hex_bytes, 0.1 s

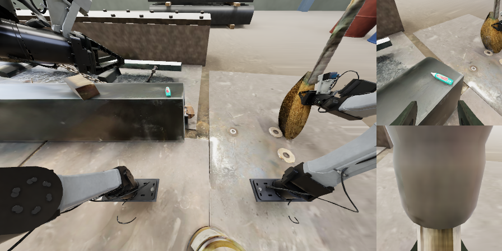R 631 358 484, 11 34 94, 99 -8 -9, 27. L -202 122 325, 65 42 64, 71 -2 -71, 49. Camera 602, 0 80 60, 100 0 0

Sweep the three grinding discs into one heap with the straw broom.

80277F8048147FB805FFF8008008008008008007A2
